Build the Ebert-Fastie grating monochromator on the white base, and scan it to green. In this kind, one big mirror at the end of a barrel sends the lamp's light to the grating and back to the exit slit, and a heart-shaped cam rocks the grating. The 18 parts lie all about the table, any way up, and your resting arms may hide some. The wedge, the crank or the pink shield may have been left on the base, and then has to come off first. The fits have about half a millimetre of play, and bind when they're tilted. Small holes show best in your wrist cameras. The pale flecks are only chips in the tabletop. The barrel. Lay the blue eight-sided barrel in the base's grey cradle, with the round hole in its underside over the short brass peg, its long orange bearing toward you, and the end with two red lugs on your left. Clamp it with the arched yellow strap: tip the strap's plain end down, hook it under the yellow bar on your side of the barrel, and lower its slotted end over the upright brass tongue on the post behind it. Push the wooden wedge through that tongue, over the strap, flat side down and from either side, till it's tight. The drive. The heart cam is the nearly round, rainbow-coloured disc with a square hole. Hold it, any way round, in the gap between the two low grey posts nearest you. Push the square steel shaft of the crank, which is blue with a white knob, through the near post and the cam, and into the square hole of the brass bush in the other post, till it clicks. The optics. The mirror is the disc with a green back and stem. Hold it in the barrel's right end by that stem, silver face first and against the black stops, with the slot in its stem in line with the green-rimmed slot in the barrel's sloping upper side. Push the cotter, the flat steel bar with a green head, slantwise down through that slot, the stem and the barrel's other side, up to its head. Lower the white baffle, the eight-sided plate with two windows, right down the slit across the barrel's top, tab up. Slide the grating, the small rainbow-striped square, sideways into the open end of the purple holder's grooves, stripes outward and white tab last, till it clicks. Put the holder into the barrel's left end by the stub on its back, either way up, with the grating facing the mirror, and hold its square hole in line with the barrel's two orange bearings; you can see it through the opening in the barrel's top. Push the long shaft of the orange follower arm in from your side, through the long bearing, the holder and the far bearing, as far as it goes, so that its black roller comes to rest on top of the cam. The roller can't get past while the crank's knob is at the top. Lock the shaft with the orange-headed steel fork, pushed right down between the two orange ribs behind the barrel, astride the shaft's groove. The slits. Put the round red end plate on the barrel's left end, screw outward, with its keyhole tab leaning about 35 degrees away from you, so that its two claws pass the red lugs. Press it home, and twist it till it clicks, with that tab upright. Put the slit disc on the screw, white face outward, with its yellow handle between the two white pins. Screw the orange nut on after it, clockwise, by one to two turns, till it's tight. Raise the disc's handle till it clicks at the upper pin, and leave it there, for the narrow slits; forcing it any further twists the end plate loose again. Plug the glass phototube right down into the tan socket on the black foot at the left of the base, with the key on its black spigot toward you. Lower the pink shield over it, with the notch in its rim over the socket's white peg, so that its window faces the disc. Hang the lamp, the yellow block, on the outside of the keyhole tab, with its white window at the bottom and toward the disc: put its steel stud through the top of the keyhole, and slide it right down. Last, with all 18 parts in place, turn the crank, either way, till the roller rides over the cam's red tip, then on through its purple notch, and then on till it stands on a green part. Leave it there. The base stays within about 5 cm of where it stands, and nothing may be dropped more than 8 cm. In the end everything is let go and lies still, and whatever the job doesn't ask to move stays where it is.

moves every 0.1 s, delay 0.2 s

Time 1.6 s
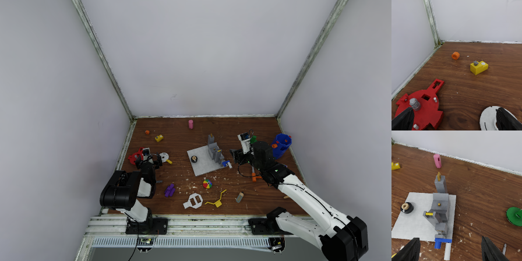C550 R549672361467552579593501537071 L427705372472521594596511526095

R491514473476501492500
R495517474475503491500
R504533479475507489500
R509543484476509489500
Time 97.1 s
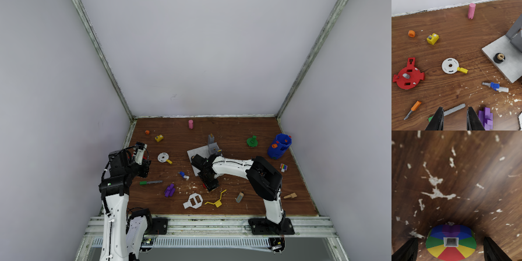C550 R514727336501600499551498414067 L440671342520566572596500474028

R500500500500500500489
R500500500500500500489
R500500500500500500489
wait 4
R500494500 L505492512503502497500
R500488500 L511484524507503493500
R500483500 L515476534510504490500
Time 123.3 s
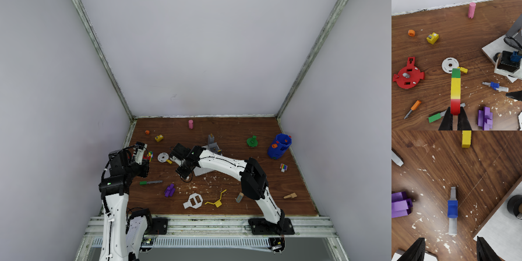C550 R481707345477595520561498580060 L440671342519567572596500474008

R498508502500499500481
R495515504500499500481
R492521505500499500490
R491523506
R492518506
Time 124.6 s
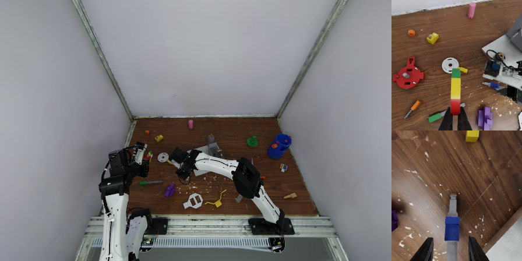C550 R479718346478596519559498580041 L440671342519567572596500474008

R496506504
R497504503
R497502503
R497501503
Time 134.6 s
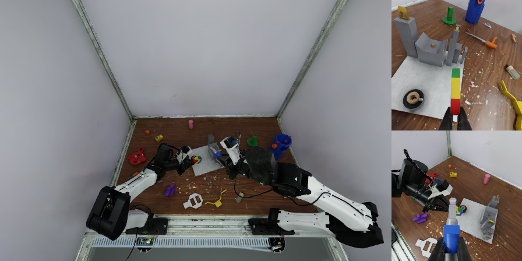C550 R522641329442547566576502565016 L496695352583545532543483412008

R511513511504510509490 L529488518516505494493
R510514512504510509490 L529488517516503494493
R511524513503511508490 L533495516515504494493
R510516511503509507490 L525496514512502496493
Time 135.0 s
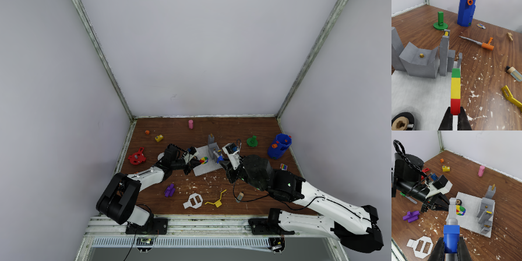C550 R526652331447547570580503559016 L505698354587540528535489407008

R509515511504509507490 L522496514511500496493
R509516511504509508490 L521495513511499495493
R511525512504510507490 L524501512509499495493
R509517511503508507490 L519500511507498496493
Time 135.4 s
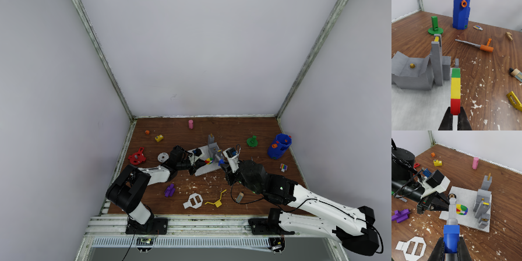C550 R528663333452549573584503553016 L512702355589537526531494405008

R509515511504508507490 L517500512506498496493
R509516511504508508490 L518499515506497496493
R511526511504509506490 L520504516505497497493
R509518509503507506490 L517502513504497497493
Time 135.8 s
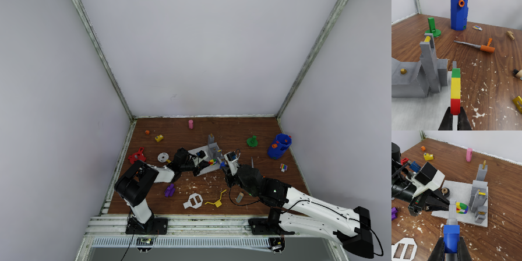C550 R531675336457550575588503548015 L517705356590535527529497404008

R509516510504507506490 L511496512504497497493
R509518510504508506490 L506491511505498497493
R512529510503508505490 L505490510504498497493
R510521508503507504490 L505492509504498498493
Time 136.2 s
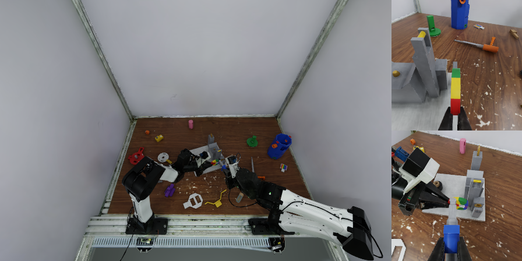C550 R534685337462551577590503543015 L520709357590534527530498405008

R511519509504507505490 L504493508503498498493
R511519509505507506490 L504494508503498498493
R515528508504508505490 L504494508503498498493
R512520507503506504490 L504494508503498498493
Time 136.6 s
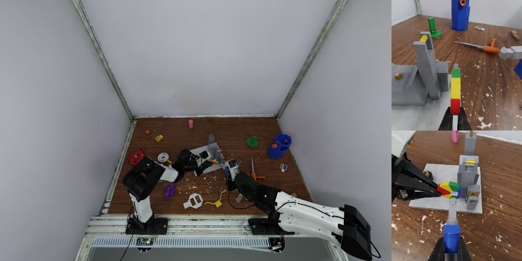C550 R538696338467553578592502538015 L521708357590534528530498405008

R510516507504506506490 L504494508503498498493
R508512508505505507490 L504494508503498498493
R510517506505504506490 L504495507502499498493
R509515505504504505490 L504496505
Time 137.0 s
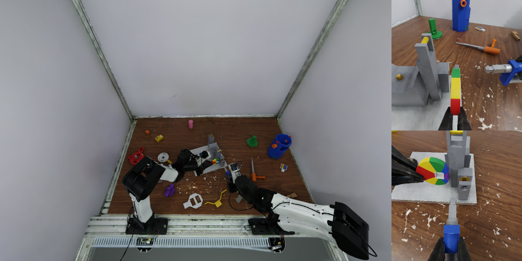C550 R542707339472555578594501533015 L521708358590533528530499405008

R504505505505503506490 L503497505
R498496510506501507490 L503497504
R496491513506501507490 L503497504
R495491514505501506490 L503497504
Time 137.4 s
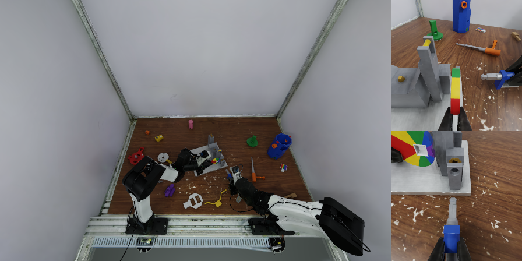C550 R545715340475556579595500530015 L521707358590533529531500405008

R494490512505499504490 L503497504
R492488512505499504490 L503497504
R491485513505499505490 L502497504
R490484514505498505490 L502498503
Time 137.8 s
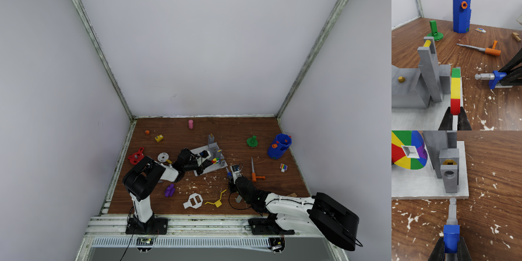C550 R546716343476556579596501528015 L521707359590532529531500405008

R492485511505498505490 L501498502
R493486508505498505490
R494487505505498504490
R494487505505499504490
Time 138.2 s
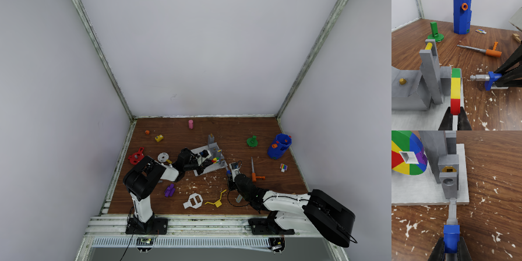C550 R545716345476556579596502528015 L521707359590532529531500405008

R495487505505499504490
R495487504505499504490
R496487504505499504490
R496487504505499504490
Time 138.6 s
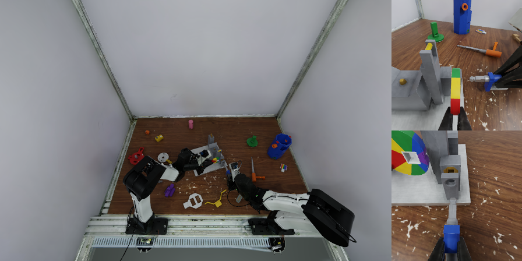C550 R544716346475556579596502528015 L522707359590531529531500405008

R496487504505499504490
R496487504505499504490
R496488504505500504490
R496488504505500503490
R497489504504500503490
R498491503504500502490
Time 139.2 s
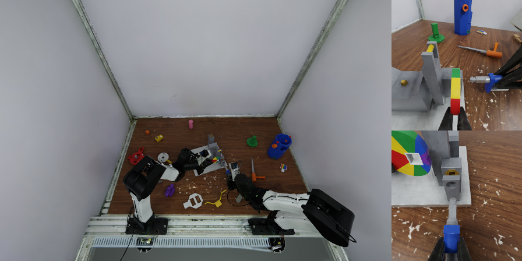C550 R544715346474555580596503529015 L522706360590531530531500405008

R499491503504500502490
R498491503504500502490
R499492503503500502490
R499492502503500502490
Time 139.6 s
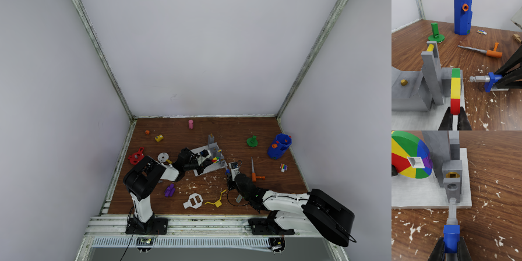C550 R544715346474554580596503529015 L522706360590531530531500405008

R499492502503500502490
R499492502503500502490
R499492502503500502490
R499492502503500502490
R499493502503500502490
R499494502
R500497501
hold
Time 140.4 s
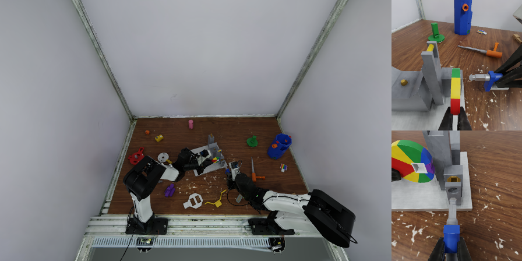C550 R543713347473552581596504529015 L522706360590531530531500405008

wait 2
L502502500
L504503500500499500493
L505504501
L505504502499498500493
L503501503
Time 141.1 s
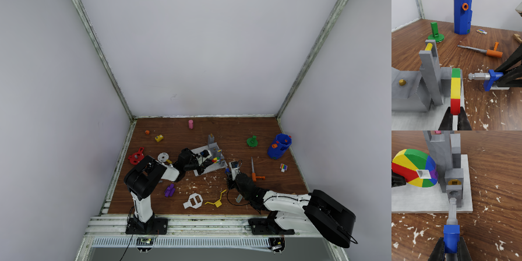C550 R543712347472551581595505529015 L522707359590531529531500405008

R501502499 L501499502
R501501499
R501502499
R502502500
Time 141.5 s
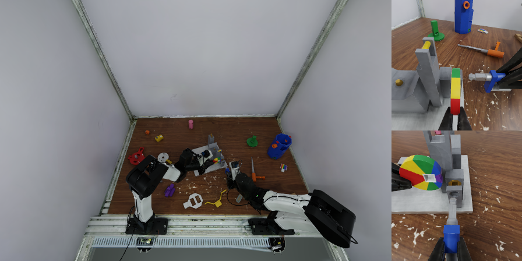C550 R543712347472551582595505529015 L523708360590532530532499405008

R502502500
R501502499
R501502499
R501502499
R502502499
R502502499
R501502499
R501503499
R501503499 L501501500
R502503499 L502503501
R502503499 L503504501
R502503499 L504505502
R501503499 L503506502
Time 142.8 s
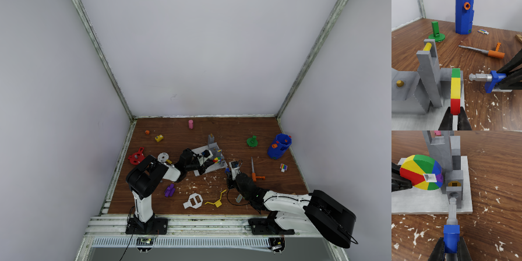C550 R543712347472550582595505529015 L524708360590531531533499405008

R501503499 L503506503
R501503499 L503505503
R502503499 L502504503
R502503499 L501504504
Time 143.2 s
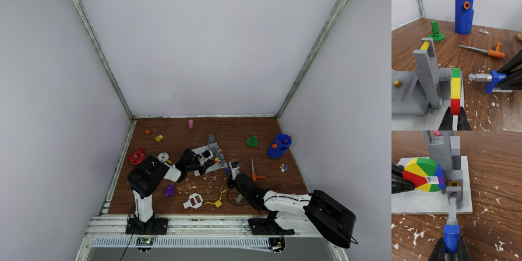C550 R543712347472550582596505529015 L524709360590531531533499405008

R501503499 L500504506
R501502499 L500504506
R501502500 L499504506
R501502500 L499504505
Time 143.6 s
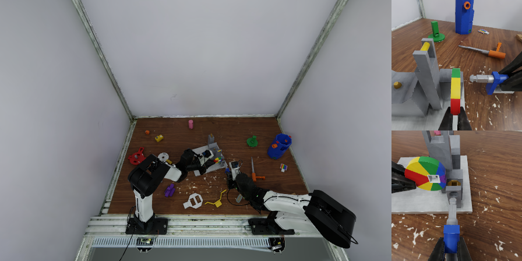C550 R543712347473551582596505529015 L525709360590531531533500405008

R500502499 L499505505
R500502499 L499505505
R501502500 L498505505
R501502500 L498505505
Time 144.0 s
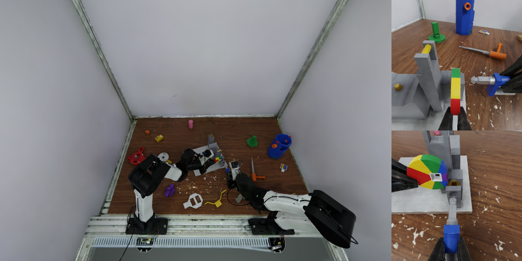C550 R543712347473551582596505529015 L525709361590531531533500405008

R501502500 L498505504
R500502499 L498506503
R500502499 L499506502
R500502499 L500506500
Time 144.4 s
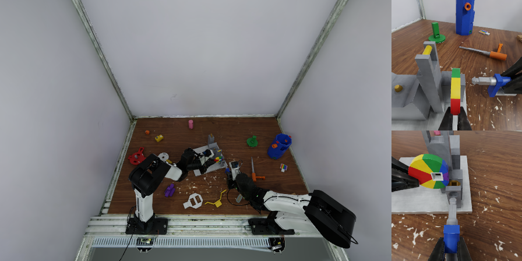C550 R543712347473551582596505529015 L525709361590531531532500405008

R501502500 L500506498
R501502500 L500506499
R501502500 L499506500
L499506500
R500502499 L499506500
R500502499 L499506500
L499506500
R501502500 L498506500
R501502500 L499504500
L499502500
L499502500
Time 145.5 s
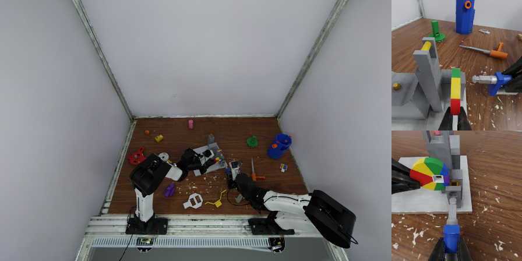C550 R543712347473551582596505529015 L525710361590531531532499405008

L499502500
L499502500
L498502500
L498502500
L499502500
L499502500
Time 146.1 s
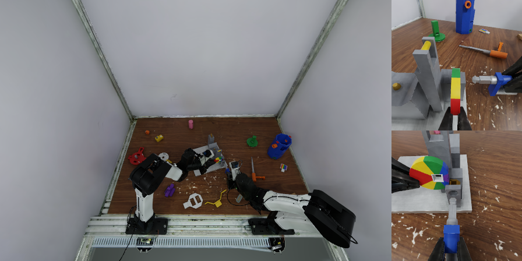C550 R543713347473551582596504529015 L526710361590531531532499405008

L499502500
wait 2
L501503500
L504506501
L506508502
L508507503
L508500503
L510496504502501498493
L510494504503501498493
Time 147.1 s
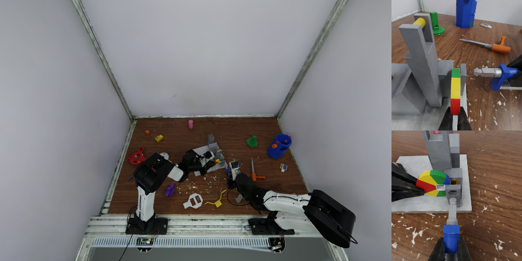C550 R543713347473551582596504529015 L526715361589534531533498406008

L510496504502501498493
L510498503
L510499504
L509498504
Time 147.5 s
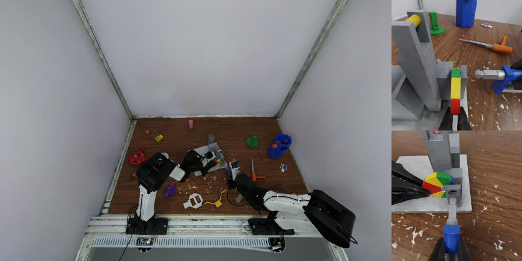C550 R543713347473551582596504529015 L528716362589534531533498406008

L507496503
L506493502502500498493
L505492502502500498493
L505493502502500498493
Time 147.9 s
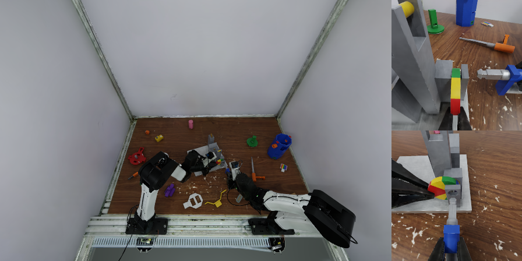C550 R543713347473551582596504529015 L529717362589534531533498406008

L504493502
L504494501
L504494501
L504494501
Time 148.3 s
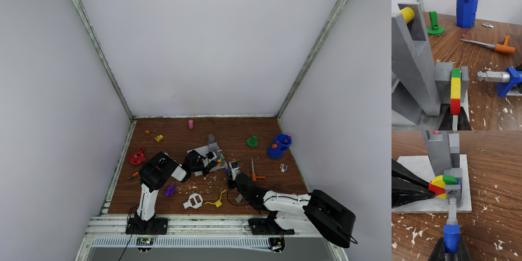C550 R543713347473551582596504529015 L529717362589533531533499406008

L504495501
L504495501
L504495501
L503495501
L503495501
L503495501
L503495501
L503495501
L503495501
L503496501
L503496501
L502497501
L501498500
L501498500
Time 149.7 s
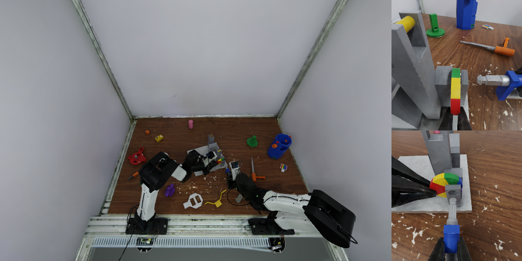C550 R543713347473551582596504529015 L530716363589532531533499406008

L501498500
L501498500
L501498500
L501498500
L501498500
L501498500
L501498500
L501498500
L501498500
L501497500
L501497500
L500498500
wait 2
R500502500
R500503500498500500490
R499503503
R498501506
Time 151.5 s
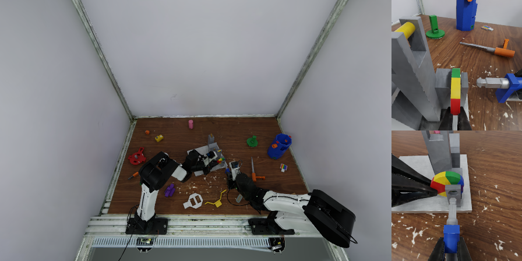C550 R543713347473551582596504529015 L530715363590532531533499406008

R497500506
R495495505
R494491505502499502490
R494490505503499502490
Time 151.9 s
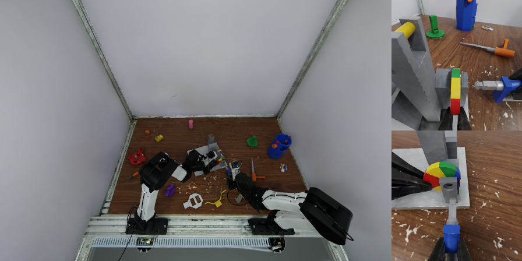C550 R544716347474554580596503528015 L530715363590532531533499406008

R494490505503499502490
R495491505502500502490
R496492504
R496492504
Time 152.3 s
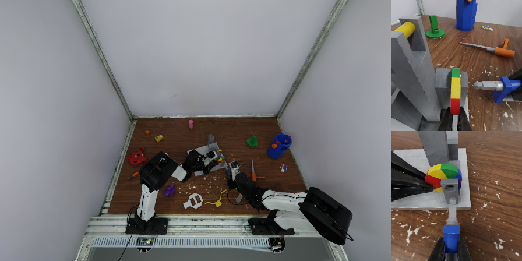C550 R544715347474554580596504529015 L530716363590532531533499406008

R496492504
R496493504
R496492504
R496492504
R496492504
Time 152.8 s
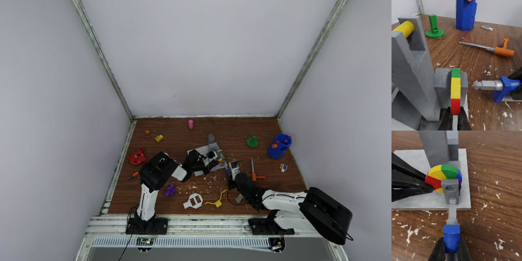C550 R544715347473554580596504529015 L530715363590532531533499406008

R496492504
R496493504
R496494504
R498496502
R499498501
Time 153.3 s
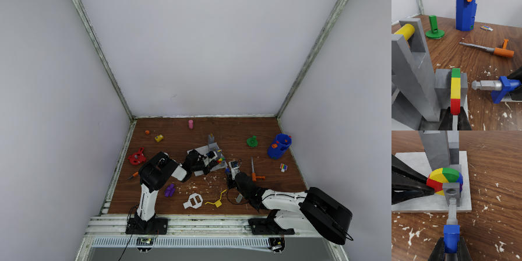C550 R543714348473553581596504529015 L530715363590532531533499406008

R499498501
R499498501
R499498501
R499498501
R499498501
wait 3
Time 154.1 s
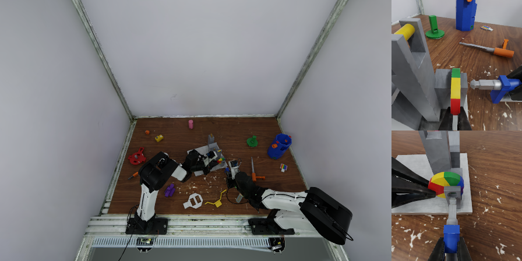C550 R543714348473552581596504529015 L530715363590532531533499406008

hold
R500499502
R499499504
R498499505
R498500505
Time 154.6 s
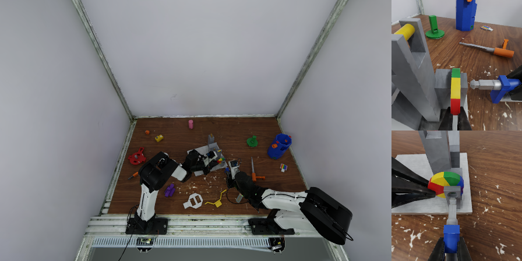C550 R543713349473552581596504529015 L530715363590532531533499406008

R497501505
R497501505
R497500504
R498500503
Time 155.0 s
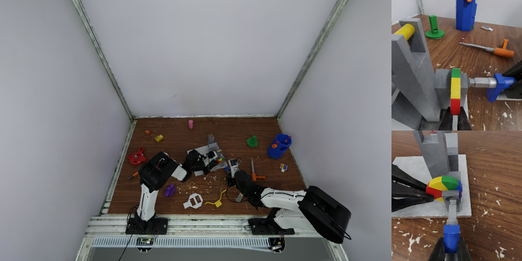C550 R543713350474553581596505528015 L530715363590532531533499406008

R498499502
R498499502
R498499502
R498499502
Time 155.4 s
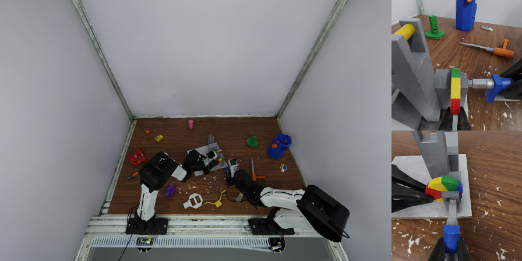C550 R542714350474553580596505528015 L530715363590532531533499406008

R498499502
R498499502
R498499501
R499499501
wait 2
R499499503
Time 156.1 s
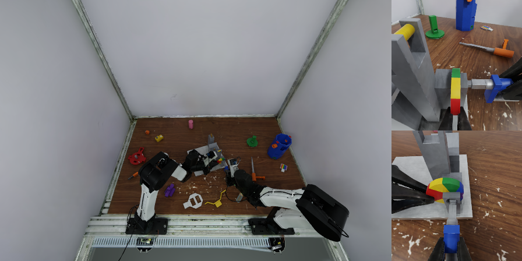C550 R542714351473553580596505529015 L530715363590532531533499406008

R498500504
R497499506
R498499507
R498499507
R498499507
R498499505
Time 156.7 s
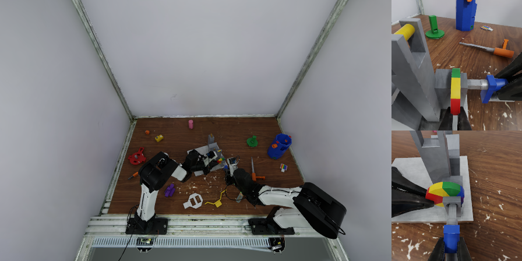C550 R541714352473553580596505529015 L530715363590532531533499406008

R499499503
hold
hold
hold
